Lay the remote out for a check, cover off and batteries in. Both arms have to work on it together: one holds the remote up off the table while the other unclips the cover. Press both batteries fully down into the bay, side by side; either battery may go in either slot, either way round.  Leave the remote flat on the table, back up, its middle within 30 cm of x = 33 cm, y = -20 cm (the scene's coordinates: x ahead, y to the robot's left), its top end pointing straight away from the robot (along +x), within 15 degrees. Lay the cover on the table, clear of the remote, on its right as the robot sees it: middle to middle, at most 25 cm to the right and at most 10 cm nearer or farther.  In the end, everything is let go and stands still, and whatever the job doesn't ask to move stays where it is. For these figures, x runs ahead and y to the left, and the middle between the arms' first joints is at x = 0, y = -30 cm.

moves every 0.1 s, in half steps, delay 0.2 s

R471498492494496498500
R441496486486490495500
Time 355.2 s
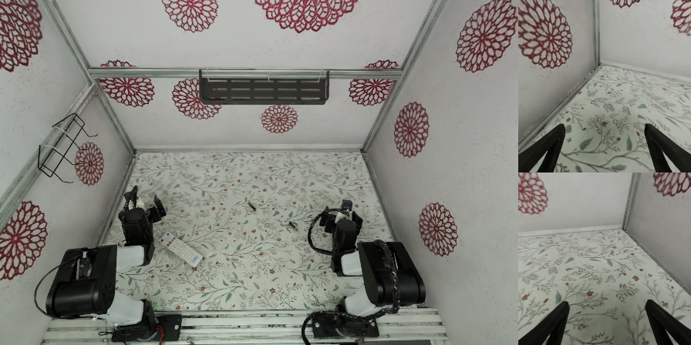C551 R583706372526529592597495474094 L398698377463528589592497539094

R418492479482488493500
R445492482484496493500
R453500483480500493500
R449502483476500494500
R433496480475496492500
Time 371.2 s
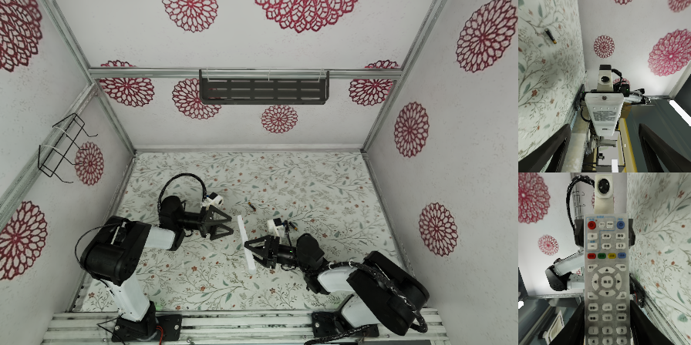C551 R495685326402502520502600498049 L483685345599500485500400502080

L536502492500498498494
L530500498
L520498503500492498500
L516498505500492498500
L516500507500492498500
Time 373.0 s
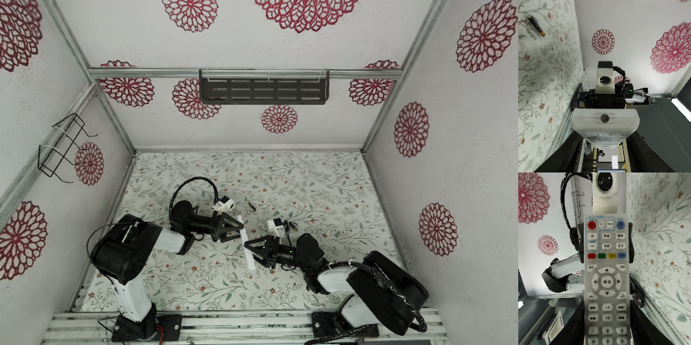C551 R495685326402502520502600498049 L493685341598499482499400502049

L503500508
L501500508
L501500508
L501500508
L500500506
L500500506
L500500504
hold
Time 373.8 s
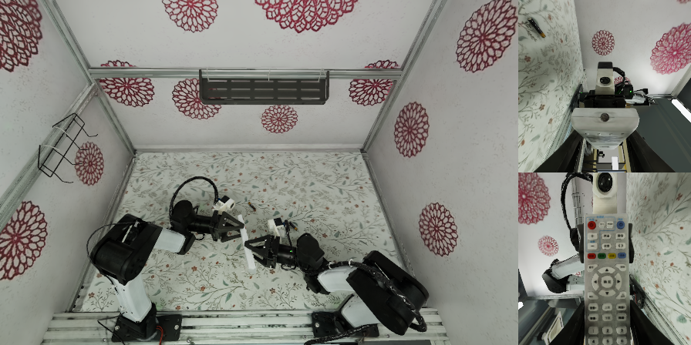C551 R495685327402502521502600498049 L493685341598499483499400502049

hold
hold
hold
hold
R500498496500498500524
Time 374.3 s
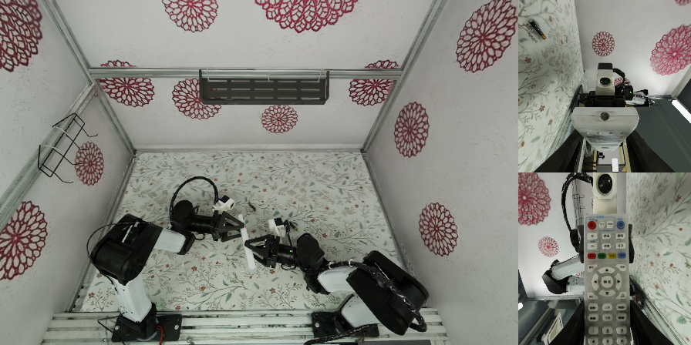C551 R495685327402502522502600498049 L493685342599499484499400502049

R500498496500498500524
R500500496500498500517 L500498494
R500502502 L497494478504514498490
R502504506 L496494472504516498490
R502504506 L496494472504516498490
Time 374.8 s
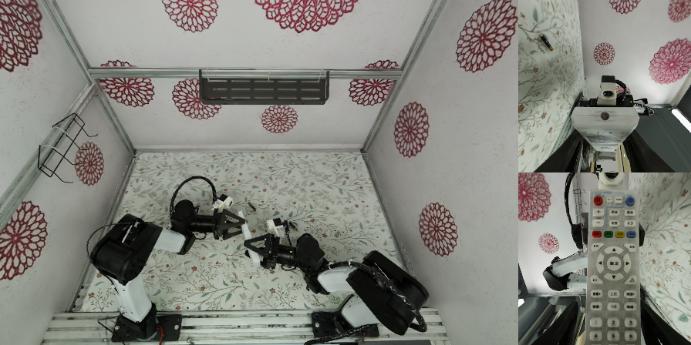C551 R495684326402501519501600499071 L494686346600500492500400504049

R530506498 L496496474504516500490
R559506490 L497498478502514500490
R565510488 L499500484500510500490
R551516483507500486500 L495510484497510516490
R533526480516500471500 L493520486494512532490
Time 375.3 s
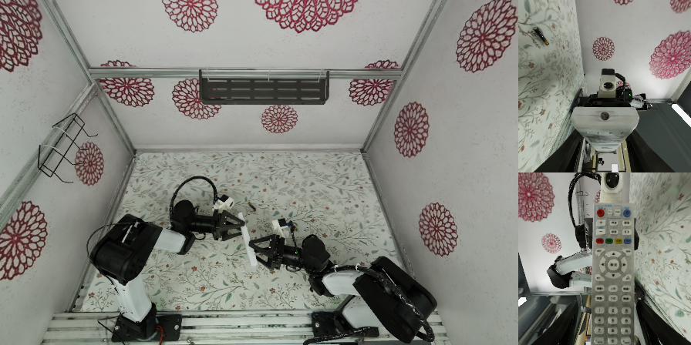C551 R502682325402499522500600502071 L493685343599499486499400502049

R519536479521502461500 L491526487491512545490
R511552483523504452500 L487538487489512553490
R502570494519506447506 L480562477480512565490
R496568500520506445506 L474572466477512576490
R498556502524506444505 L469568458477514582490
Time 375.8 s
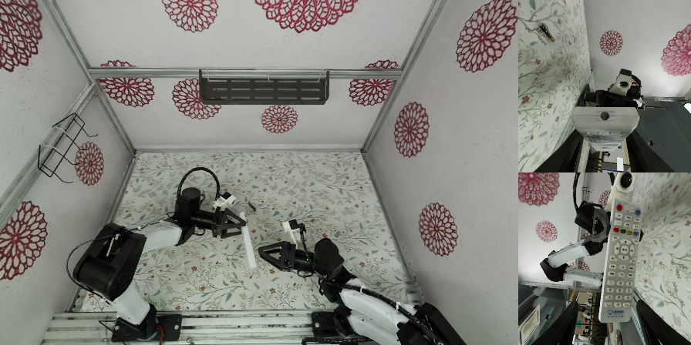C551 R506682320403509522514597521074 L494686343597513481514401500049

R500546500529506446500 L467566450480516586490
R502542500531504446500 L462570442478516590490
R504542500531502446500 L462578436474516590490
R506542502531500446505 L458580435472512586490
R508538499531500446505 L454574443473508580490
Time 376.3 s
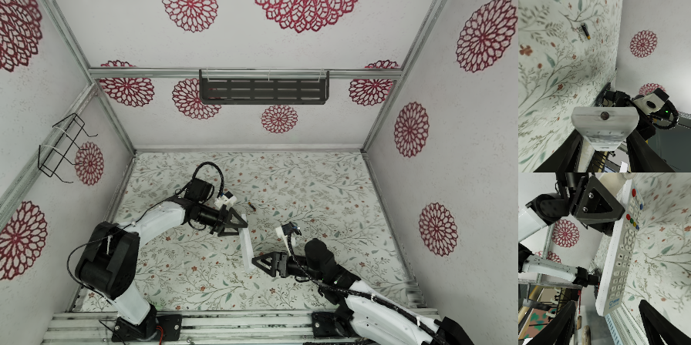C551 R504688317408531524539583540078 L493692343585548477549413502049

R508532499531496448505 L457564453479506576490
R508528499531496448500 L461552462483504571490
R508528501531494448500 L462548464485502569490
R508532497529492448500 L460548467485498571490
R510532499529490446500 L458548467485496571490
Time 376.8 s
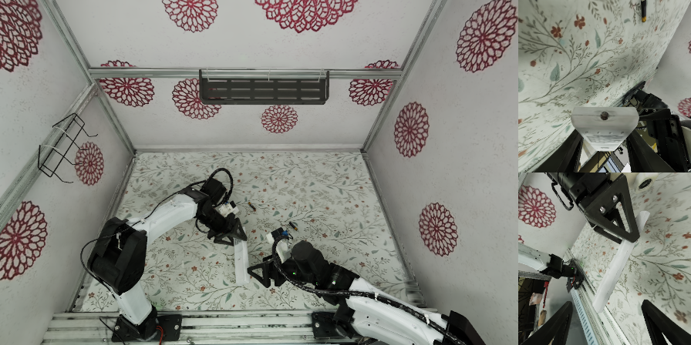C551 R503691314418550527555559559084 L490701337559575472579439503049

R510528499529490446500 L456546467487494573490
R510524499527488448506 L454544467489494573490
R512524499527486448506 L452540467491494575490
R514526499525484448505 L452538467491492575490
R514524497523482446500 L448538467493492575490
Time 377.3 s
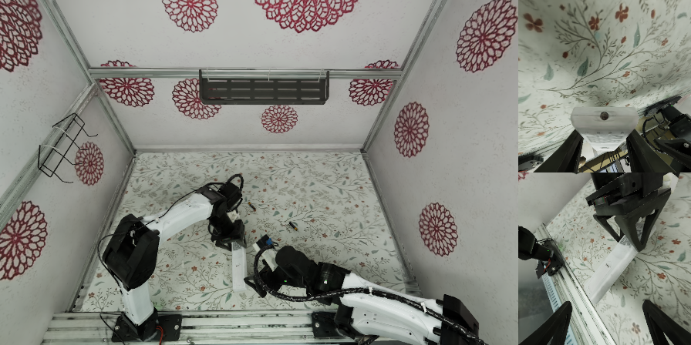C551 R502695311431567529560531574089 L488708335530591472595469503049

R512524495523482446500 L450526471492492559490
R512522495521480449500 L450516475491494545490
R516524495519478447500 L455504479490494531490
R518524497519478447500 L461500481490496525490
R518522493517476447500 L465500480489498523490
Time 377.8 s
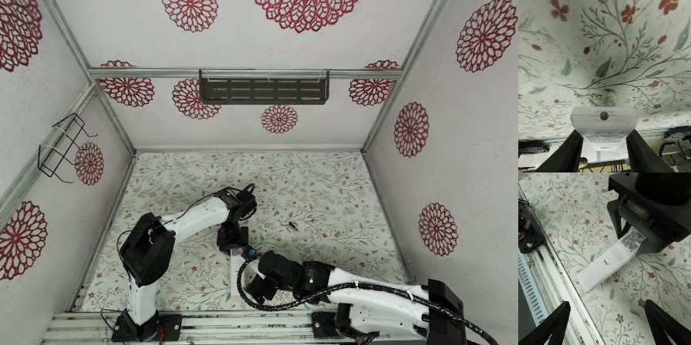C551 R501699309447580529552504585091 L486713333509596474600492505049

R517522491515476447500 L466500478487498521490
R520522493512474445500 L468500478489498519490
R520522493512474445500 L472500478489500515490
R524524492510472445500 L479498481491500511490
R525524490508472445500 L487498487492500507490
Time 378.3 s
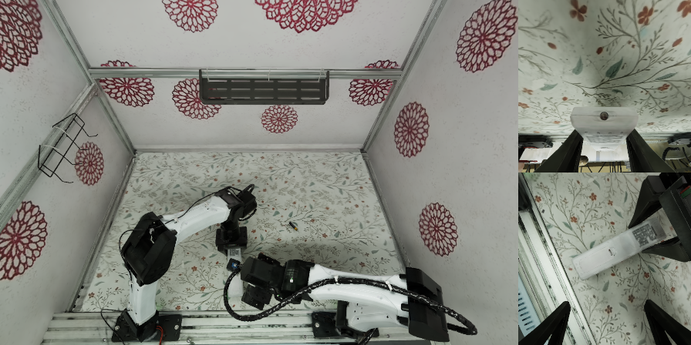C551 R499701306464589528533484593091 L484713332503596473600498507049

R525522490506470443500 L493500492
R525522490504470444500 L498500496
R519520491502468444500
R515520491502468444500
R493516492501478454500
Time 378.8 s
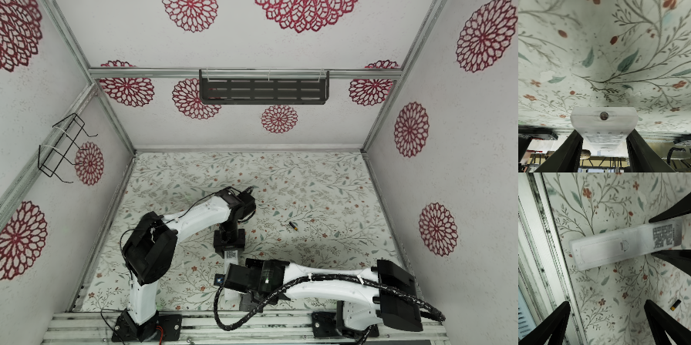C551 R498704304482595526507475597091 L482713330500595470600502507049

R482512495502488466500
R486510499502496476500
R494508500503500480500
R498508502503502482500
R498508502501504482500
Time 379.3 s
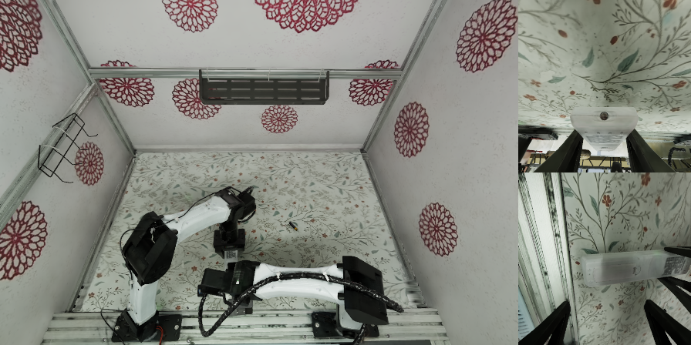C551 R489706302490596525493475596091 L482713330500595470600502507049

R500508504501504482500
R504510504501504482500
R508510501501504482500
R510512501501504482500
R510512499501506482500
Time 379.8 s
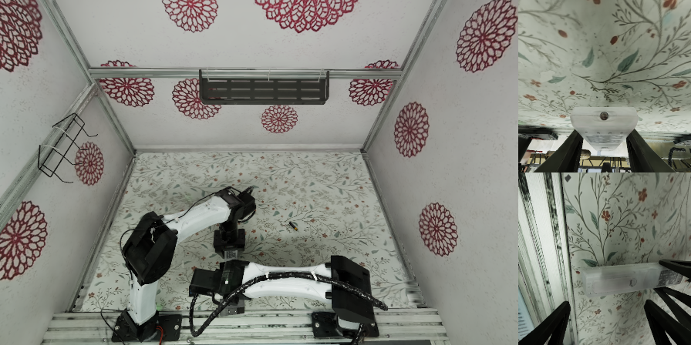C551 R483705303490596525493474596091 L482713330500595470600502507049

R510512501501506484500
R516510501501506484500
R522510501503506484500
R524510500501506484500
R524512502501506484500
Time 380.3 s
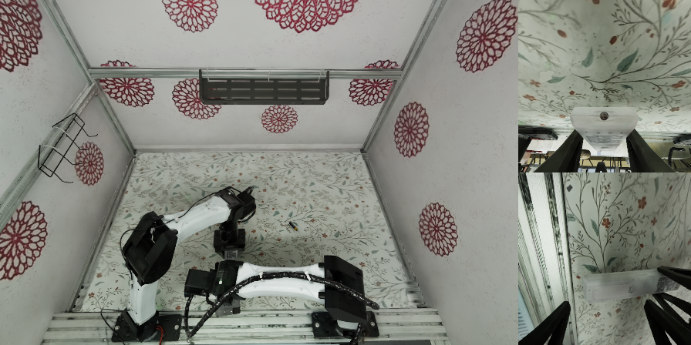C551 R481705302491596525492474596091 L482713330500595470600502507049

R524512504501506484500
R524512504501506484500
R522510503501506486500
R518506503501506490500
R512500501502504494500
